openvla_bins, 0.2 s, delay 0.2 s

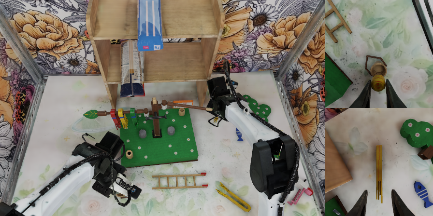R 239 8 1001, 21 7 98, 87 43 -22, 40. L -149 272 829, 22 61 76, -49 74 -46, 24. Camera 926, 1 -53 -85

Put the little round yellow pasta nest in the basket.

128 128 128 128 128 128 107 128 128 128 128 128 128 61
